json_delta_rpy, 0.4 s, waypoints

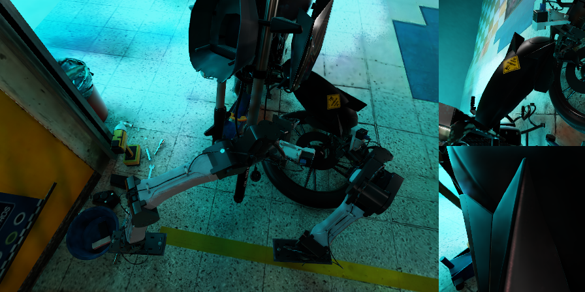R 434 -457 432, 86 51 -4, 50 -86 -9, 36. L 269 -204 676, 56 -76 -33, -50 1 -87, 92. Camera -105 -13 1268, 49 3 -87, 5 -100 -1

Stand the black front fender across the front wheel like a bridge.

{"right": {"position": {"x": 7.5, "y": -13.8, "z": 37.3}, "rotation": {"roll": -0.9, "pitch": -0.9, "yaw": 3.9}, "grip": 0.38}, "left": {"position": {"x": -0.2, "y": 0.3, "z": 0.9}, "rotation": {"roll": -0.3, "pitch": 0.1, "yaw": -0.1}}}
